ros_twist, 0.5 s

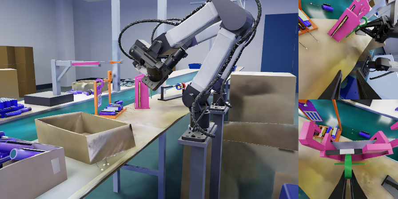R 298 -123 134, 59 31 -75, 46 -89 -1, 10. L 215 55 130, 23 -81 -55, -47 -58 66, 34. Camera -165 1025 258, 39 -90 -18, -92 -39 0

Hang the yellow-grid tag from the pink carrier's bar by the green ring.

right_twist: {linear: {x: 0.002, y: 0.002, z: 0.000}, angular: {x: 0.00, y: 0.01, z: 0.00}}
right_gripper: {position: 0.000}
left_twist: {linear: {x: 0.000, y: 0.000, z: 0.000}, angular: {x: 0.00, y: 0.00, z: 0.00}}
left_gripper: {position: 0.036}
